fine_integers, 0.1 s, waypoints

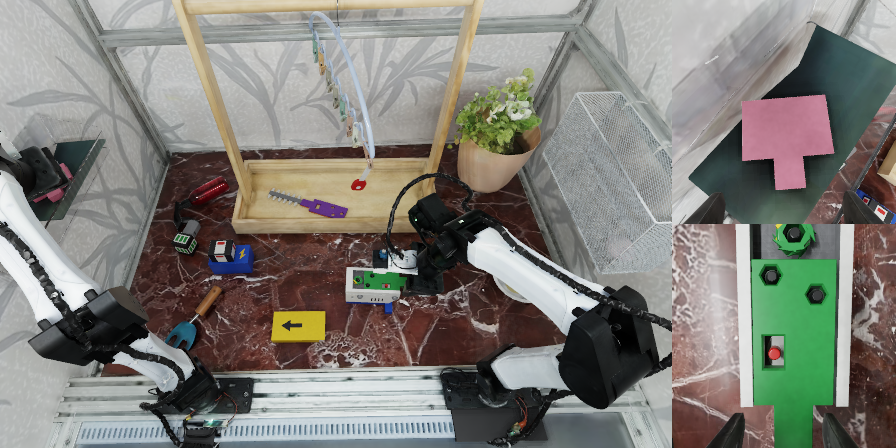R 202 -139 120, 4 34 -94, 100 -8 1, 45. L 280 531 390, 53 37 -76, 58 -81 1, 68. Camera -145 2 867, 56 1 -83, -2 -100 -3
20225,-13944,11991,-21179,-19672,-3792,4512,28042,53077,39018,-26396,-8497,-9735,6843

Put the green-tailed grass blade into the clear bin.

20617,-13938,11495,-21400,-19574,-4068,4355,29049,53462,37062,-26932,-8775,-9010,5453
